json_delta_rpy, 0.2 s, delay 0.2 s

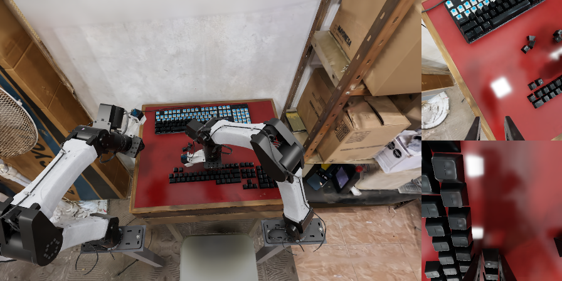R 257 -40 16, 0 -1 -100, 100 3 0, 22. L 281 219 153, 43 -23 -87, -46 -89 1, 26. Camera -164 -28 853, 54 -1 -84, -4 -100 -1

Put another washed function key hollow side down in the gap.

{"right": {"position": {"x": 1.1, "y": 0.7, "z": 14.2}, "rotation": {"roll": 2.2, "pitch": -1.4, "yaw": -0.1}, "grip": 0.22}, "left": {"position": {"x": 7.3, "y": -15.0, "z": -6.5}, "rotation": {"roll": 0.8, "pitch": 2.5, "yaw": -0.1}, "grip": 0.27}}
